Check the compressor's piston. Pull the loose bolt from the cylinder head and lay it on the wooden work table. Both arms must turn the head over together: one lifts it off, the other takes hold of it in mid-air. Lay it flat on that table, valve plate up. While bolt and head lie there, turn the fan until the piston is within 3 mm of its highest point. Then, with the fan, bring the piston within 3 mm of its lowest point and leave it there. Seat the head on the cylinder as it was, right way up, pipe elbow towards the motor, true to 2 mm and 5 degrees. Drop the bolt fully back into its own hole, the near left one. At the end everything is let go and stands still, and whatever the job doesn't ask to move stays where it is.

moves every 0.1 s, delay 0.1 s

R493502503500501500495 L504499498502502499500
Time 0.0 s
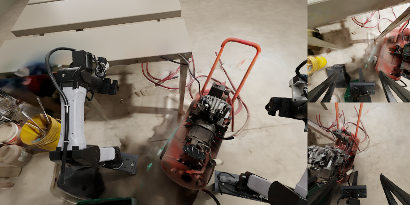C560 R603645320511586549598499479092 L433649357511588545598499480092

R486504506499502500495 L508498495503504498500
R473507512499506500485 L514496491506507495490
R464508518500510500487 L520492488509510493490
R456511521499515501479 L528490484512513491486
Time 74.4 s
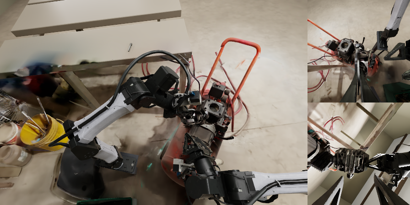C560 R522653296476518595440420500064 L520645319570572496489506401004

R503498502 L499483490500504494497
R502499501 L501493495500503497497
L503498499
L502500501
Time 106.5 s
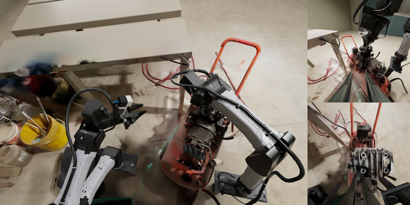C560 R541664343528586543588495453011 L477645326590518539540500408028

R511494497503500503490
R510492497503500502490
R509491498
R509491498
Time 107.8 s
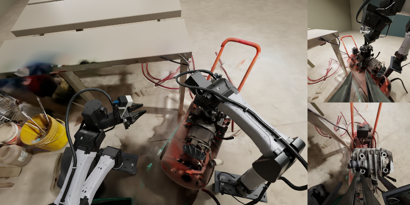C560 R543663342525586545588499453011 L477645326590518539540500408028

R501498501
R501498501
R501498501
R501498501
hold
R495502500
R494503499498499503490
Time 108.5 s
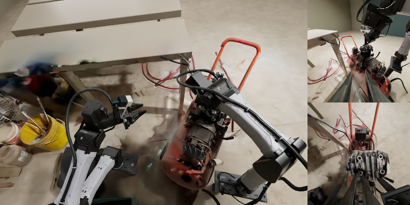C560 R545662343528584546588497452011 L477645326590518539540500408028

R494503499498499503490
R494503499498499503490
R495502499498499502490
R496502500
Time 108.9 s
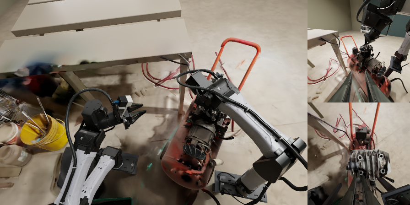C560 R545662342527585546588498452011 L477645326590518539540500408028

R497501501
R497500501
R498500501
R499502501
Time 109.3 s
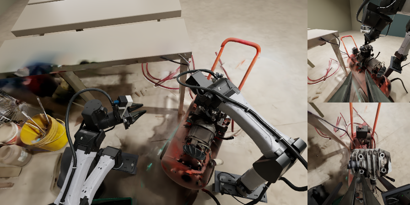C560 R544662342526585546588499453011 L477645326590518539540500408028

R499503501
R499502501
hold
hold
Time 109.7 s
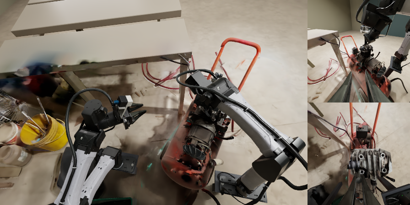C560 R544663342526586545588498453011 L477645326590518539540500408028

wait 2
R502500500
R504500499
R505501498
R506501497
R506501497
R505501497
R504501497
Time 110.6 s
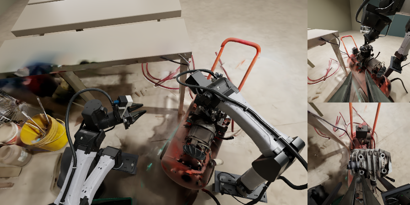C560 R544663342526586545588498453011 L477645326590518539540499408028

R504500497
R504500497
R503500498
hold
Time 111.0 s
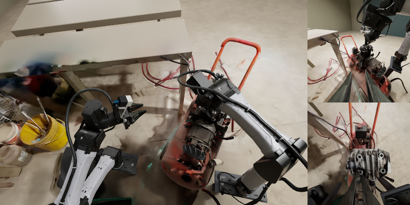C560 R545663342526585545588498453011 L477645326590518539540499408028

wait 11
R501500499
hold
hold
hold
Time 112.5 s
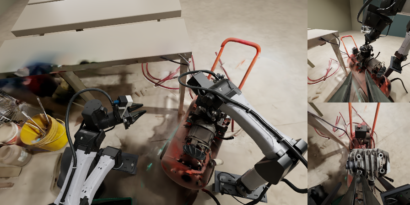C560 R545663341526585545588498453011 L477645326590518539540499408028

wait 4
R500501500
R500502500
R500503500
R500503500
R501504500
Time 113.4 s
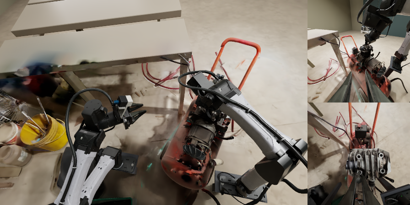C560 R545664341526585545588498453011 L477645326590518539540499408028

R501504500
R501505500
R500505500
R500505500
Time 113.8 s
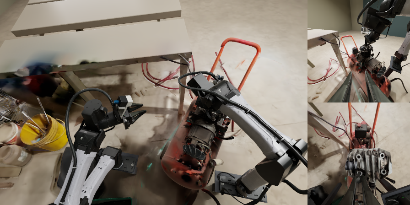C560 R546666342526585545588498453011 L477645326590518539540499408028

R500505499
R500503499
hold
hold
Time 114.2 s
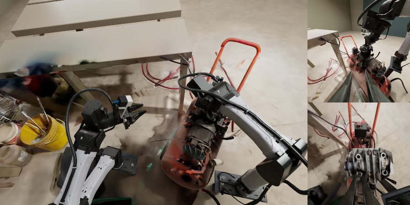C560 R546667341526585545588498453011 L477645326590518539540499408028

hold
R499502500
R499505501
R498506501
R497505501
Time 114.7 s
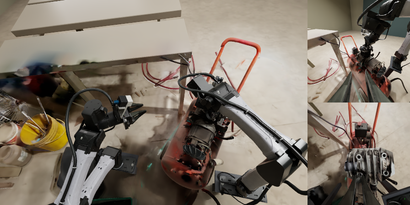C560 R546668342526585545588498453011 L477645326590518539540499408028

R496504502
R495503503
R494503504
R493503505
R494503505
R494503505
R494503505
R494503505
R494503505
R494502505
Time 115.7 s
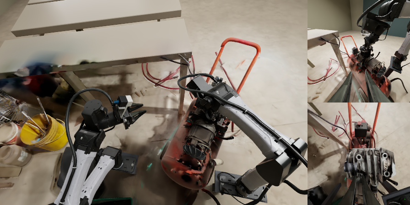C560 R545668342527585545588497453010 L477645326590518539540499408028

R495500504
R496500502
R496500501
R497500501
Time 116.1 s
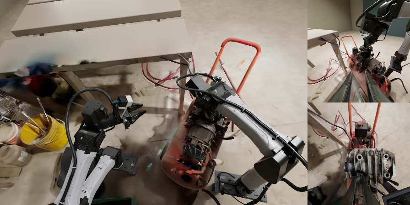C560 R545669343527585544588497453010 L477645326590518539540499408028

R497499501
R498499500
R498499500
hold
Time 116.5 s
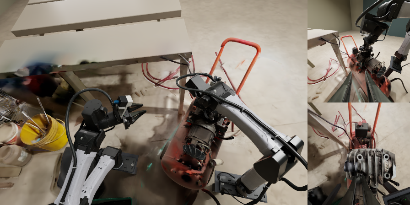C560 R545669343527585545588497452010 L477645326590518539540499408028

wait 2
R499499500500499500516
R499500500500499500516
R499500499500499500513
R506502498
R506502498
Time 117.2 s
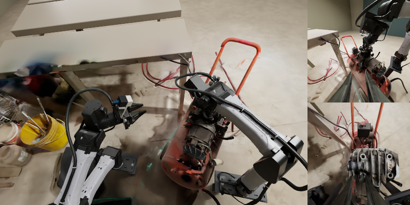C560 R543668344525585546588499453025 L477645326590518539540499408028

R506501498
R506496498
R506491498
R512484500498501500515
R517480502497501501515
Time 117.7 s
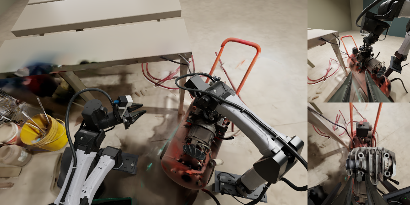C560 R544666342526586544588498453033 L477645326590518539540499408028

R523482502495500502524
R524484502494499503518
R519488501494498502516
R514490501495497502508
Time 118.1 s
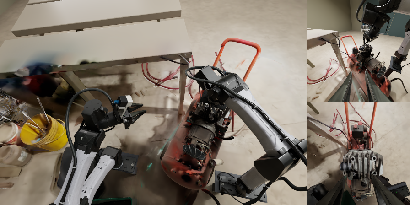C560 R552660342525589539587497451061 L477645326590518539540499408028

R506496501496497501500
R503499501498497501500
hold
R502501501
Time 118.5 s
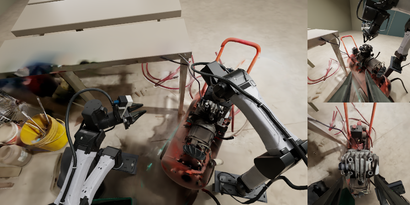C560 R553659342523590537588497453064 L477645326590518539540499408028

R502501501
R503501501
R502500501
hold
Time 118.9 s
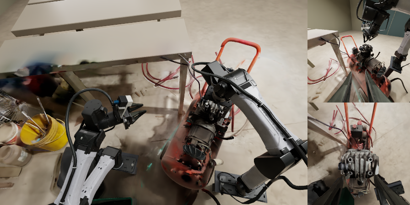C560 R554659342522590537589497454064 L477645326590518539540499408028

hold
hold
R498501500500496500496
R495502500500492500500
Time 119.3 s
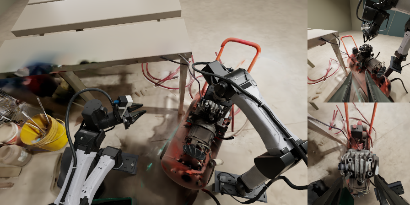C560 R553659343522590538589498455063 L477645326590518539540499408028

R489504498499483499486
R485505495498475499487
R482503493499470499482
R481502491499467499488
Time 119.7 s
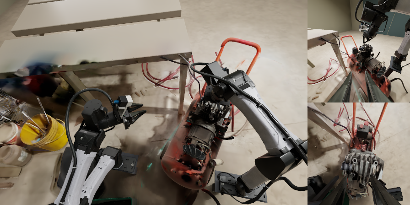C560 R550661344516590541595498468046 L477645326590518539540499408028

R482503491499470499487
R483506491498474499492
R487509491498481499500
R490510491499486500500
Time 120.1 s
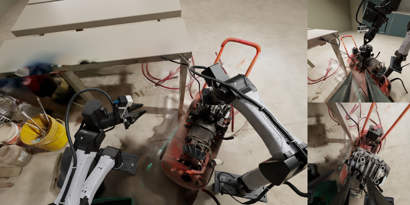C560 R545663343504590543600497496030 L477645326590518539540499408028

R493509491499491500500
R495508492499495501500
R496504493500497501500
R496501493
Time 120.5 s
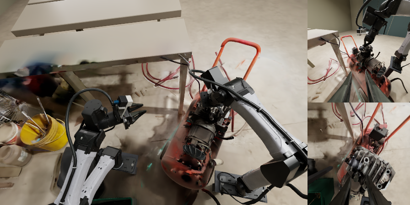C560 R545667343502591542600497502030 L477645326590518539540499408028

R497498493
R496497494
R496497494
R496498494
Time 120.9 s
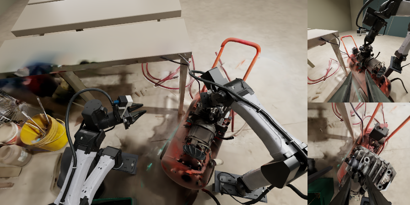C560 R544667342502591542600497503030 L477645326590518539540499408028

R497498495
R498499497
hold
hold
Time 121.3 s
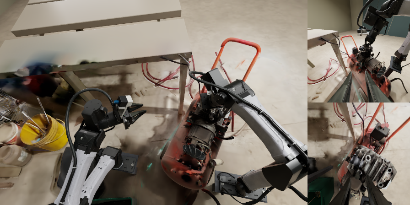C560 R544666341500590543600498504030 L477645326590518539540499408028

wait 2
R501502500
R501504500
R501505500
R501505500
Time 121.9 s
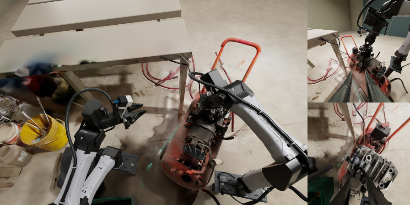C560 R544668341500591542600498504030 L477645326590518539540499408028

R502502500
hold
hold
hold
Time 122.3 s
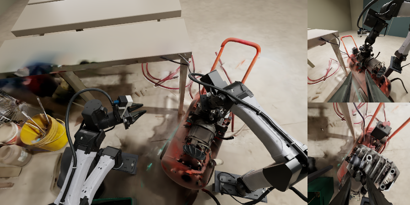C560 R544668341500591542600498504030 L477645326590518539540499408028

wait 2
R502500501500500499500
R502500501
R502500501500500498495
R501500501500500498495
R501500501500500499492
R502500501500501499492
R502500501500500499492
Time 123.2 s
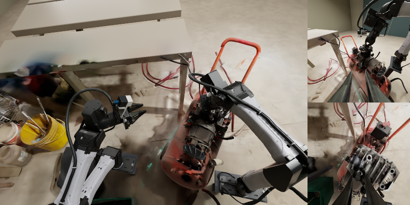C560 R544668341500591543600498505020 L477645326590518539540499408028

R501500501500500499492
R501500501500500499492
R501500501500500499494
R501500501500500499495
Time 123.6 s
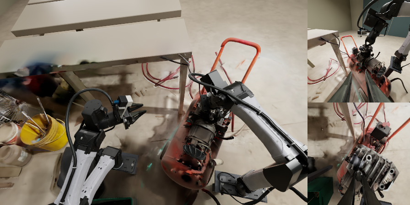C560 R544668341501590543600497505012 L477645326590518539540499408028

R500500501500500499495
R500500501500501499495
R501500501500501499506
hold
